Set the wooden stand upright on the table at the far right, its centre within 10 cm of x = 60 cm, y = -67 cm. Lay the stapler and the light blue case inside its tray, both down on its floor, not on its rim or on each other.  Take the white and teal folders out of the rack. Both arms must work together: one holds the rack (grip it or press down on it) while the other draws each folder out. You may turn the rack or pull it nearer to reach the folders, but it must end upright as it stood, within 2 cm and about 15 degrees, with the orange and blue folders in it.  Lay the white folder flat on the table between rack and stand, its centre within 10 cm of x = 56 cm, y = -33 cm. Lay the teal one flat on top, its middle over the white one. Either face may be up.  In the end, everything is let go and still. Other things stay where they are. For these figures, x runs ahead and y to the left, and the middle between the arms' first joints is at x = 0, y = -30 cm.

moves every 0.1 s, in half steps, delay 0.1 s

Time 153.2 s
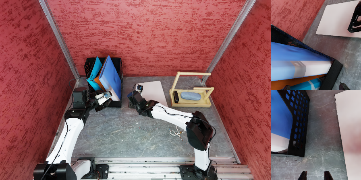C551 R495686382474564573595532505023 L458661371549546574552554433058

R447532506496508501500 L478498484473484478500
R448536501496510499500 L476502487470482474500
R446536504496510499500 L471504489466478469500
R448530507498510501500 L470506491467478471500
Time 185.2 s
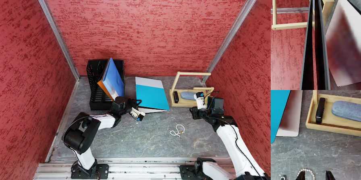C551 R589677358488572568599501517027 L511688379576527559476596487021

L492530539520500510490
L491524530516500505490
L495520527517500500490
L493512523513500500490
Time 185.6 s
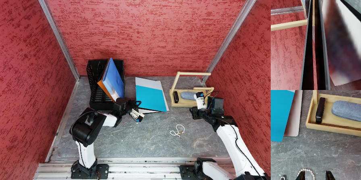C551 R589677358488572568599501517027 L511696382575529560470595492021

L492510520511500501490
L493510515510500499490
L492514513508500499490
L493520509
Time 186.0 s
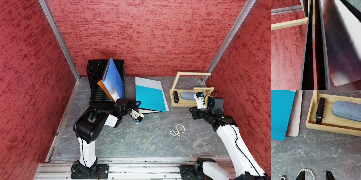C551 R589677358488572568599501517027 L511699383575526561470595496021

L490520508
L490518508
L490520508
L491522505
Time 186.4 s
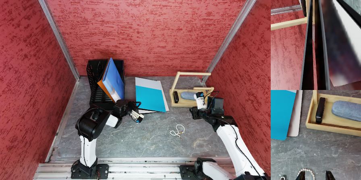C551 R589677358488572568599501517027 L510702384575526561470595496021

L491520505
L491514505
L491510505
L491508503
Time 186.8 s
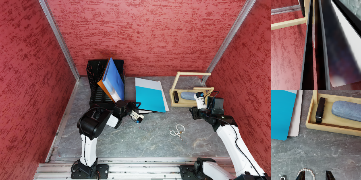C551 R589677358488572568599501517027 L510703384575525562470595497021

L491510503
L491510503
L492510503
L496508501
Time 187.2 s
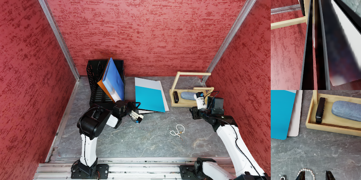C551 R589677358488572568599501517027 L510703384575525562470595497021

L500506500
hold
hold
hold
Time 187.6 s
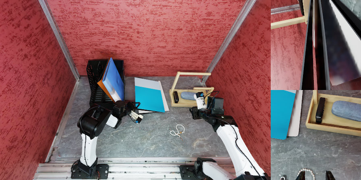C551 R589677358488572568599501517027 L509704384575525562470595498021

hold
L502502499495500504490
L503502501494500506490
L507504502486500515527
L511504502478498522527
L516508503467498533540
L516504505465496540524
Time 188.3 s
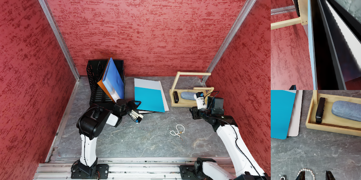C551 R589677358488572568599501517027 L510704386573534560463593492055

L517510500461498545529
L507522491457496549518
L488534477454496552508
L473538465454496552500
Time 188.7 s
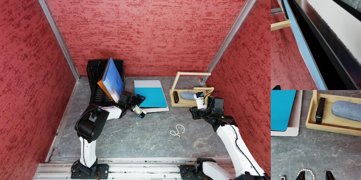C551 R589677358488572568599501517027 L514703389565554553448583480084

L455532448462496543500
L442524435467498534500
L440490432477498525500
L444456437483498519500
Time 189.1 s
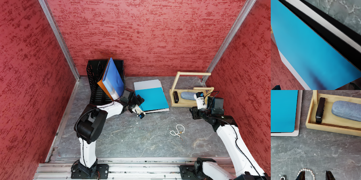C551 R589677358488572568599501517027 L510705384556570545436571470084

L451438451487492513500
L455438463486486509500
L461464473484472503493
L464480483482460498493
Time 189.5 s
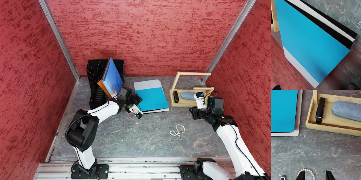C551 R589677358488572568599501517027 L506695380554570546436570468083

L467492490483450493491
L467500490482446491495
L468504492483442489492
L475498494487442487494
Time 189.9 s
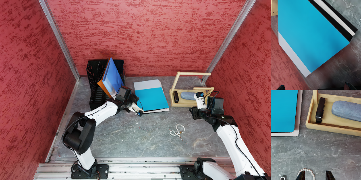C551 R589677358488572568599501517027 L501694381546571553449570450071

L477492495488440485492
L476490498490440484494
L475490500490438484492
L474492498490438484494
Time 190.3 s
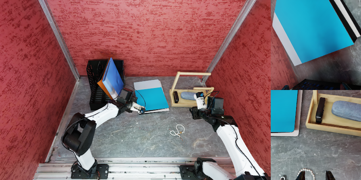C551 R589677358488572568599501517027 L500694382537571560470570436061

L474490498492438484492
L474490498493438486494
L472490499493438486492
L472492499491438486494
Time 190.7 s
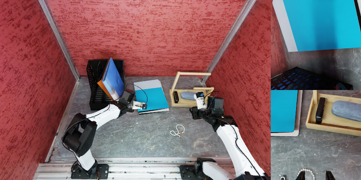C551 R589677358488572568599501517027 L498694383527570566491570429052

L470492500491438486492
L471492502491438486494
L470502500489438487492
L469508496486438490494
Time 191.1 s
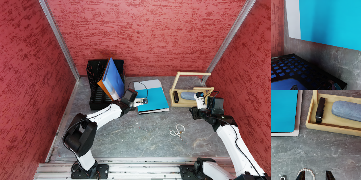C551 R589677358488572568599501517027 L496691385515569571520568429040

L470510493486438490492
L470508491486440490494
L467506490488440489492
L467506490489438491494
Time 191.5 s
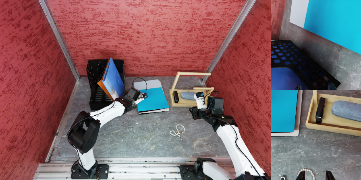C551 R589677358488572568599501517027 L494692386504572570541562434031

L467506490487438492500
L466506488487438492500
L463508485487440494500
L462508481487440494500
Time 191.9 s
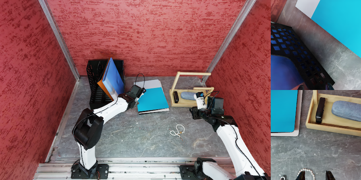C551 R589677358488572568599501517027 L493691388493575566563555445027

L462508481486440496500
L462506481486440496500
L459504480486438496500
L454506478486438496500
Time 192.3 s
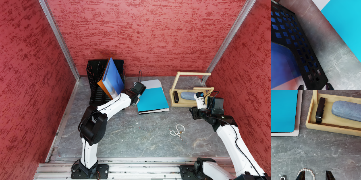C551 R589677358488572568599501517027 L492692390484579560580546461027

L454504478485438499500
L452506476485440499500
L450504477485442501500
L448506473484446501500
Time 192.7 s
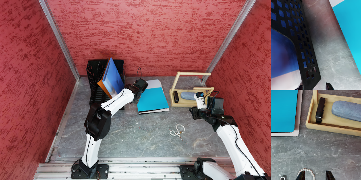C551 R589677358488572568599501517027 L490692391476583550592535485027

L455504473485458505500
L460504471486468507500
L464506468487480511500
L469504471489486510500
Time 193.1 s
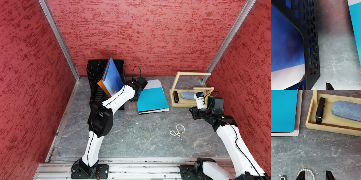C551 R589677358488572568599501517027 L488692391472585544595532499027

L472502474489490512500
L473502478489494512500
L474502479490494514500
L476502481492496513500
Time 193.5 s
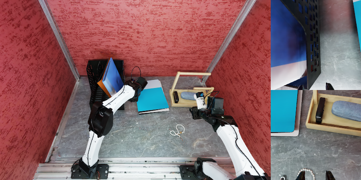C551 R589677358488572568599501517027 L487692390471586542595532501027

L480502486493496511500
L483500489497498510500
L490498495498500507500
L495498498
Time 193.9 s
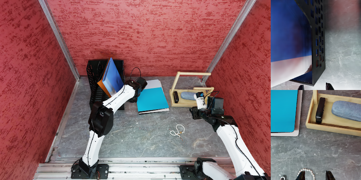C551 R589677358488572568599501517027 L485692388467586539594535502027

hold
hold
hold
hold
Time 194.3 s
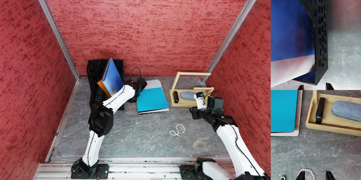C551 R589677358488572568599501517027 L484692388465585539593537502027

L501504502497500499500
L498506501493498498500
L491516503485492499500
L482526502476488498500
L478540499473488496500
L478546491473490496500
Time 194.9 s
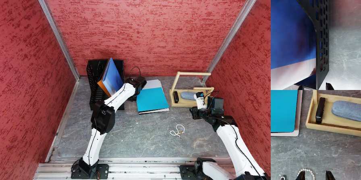C551 R589677358488572568599501517027 L482695391463587532592538504027

L487540486477492495500
L497532491485496494500
L502526495491496493500
L503524497494498494500
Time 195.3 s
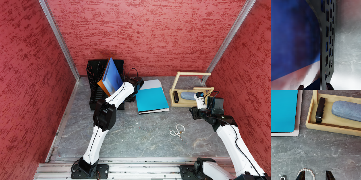C551 R589677358488572568599501517027 L479700390462589524592539503027

L501526497494498494500
L503528497494498496500
L503530497494498496500
L501532497494500496500
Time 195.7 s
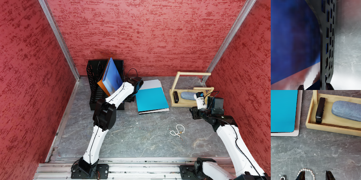C551 R589677358488572568599501517027 L479701391462589524592538504027

L501530496494500496500
L501526497494500496500
L503520497496500495493
L505518496496500495493
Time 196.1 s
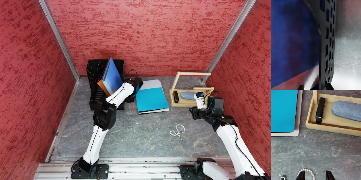C551 R589677358488572568599501517027 L479702391462589524592538504026

L504518494494500496500
L504514494494500496500
L502514495494500496500
L501512496
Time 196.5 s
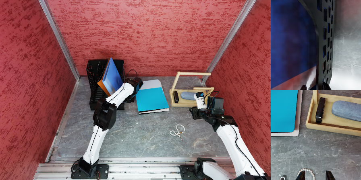C551 R589677358488572568599501517027 L479704391463590523593537504021

L501508497497500499495
L501504497500500500495
hold
hold
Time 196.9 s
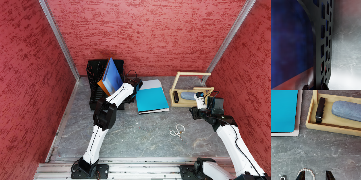C551 R589677358488572568599501517027 L479705390464591521593536504016

L500494500
L500494500
L500494500501502502483
L500494500501502502483
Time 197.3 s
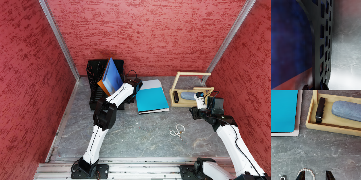C551 R589677358488572568599501517027 L479705390464591521593536504013

L498494501501500502491
L496494501501500502491
L497494503503500501491
L497494503
L499494503
L499494503
L496494501
L496494501
L496494501
L498494501
L496494501
L496496501
L496496501
L498496501
L497496499
L497496499
L496492499501504502504
L498490501501510502500
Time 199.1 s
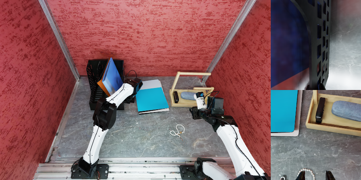C551 R589677358488572568599501517027 L480706390465591521594535503009

L498488501501514502500
L498484501501520502500
L496482499501524502500
L495480498501530502500
